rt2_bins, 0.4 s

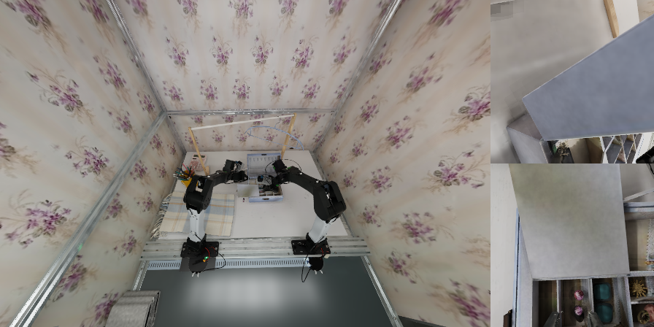R 323 -72 87, 2 59 -81, 100 -2 1, 20. L 420 32 66, 22 -78 -58, -25 -62 74, 0. Camera -124 59 886, 64 -1 -77, -2 -100 0

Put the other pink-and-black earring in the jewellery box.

0 84 161 136 138 117 48 197 128 128 128 128 128 128 255
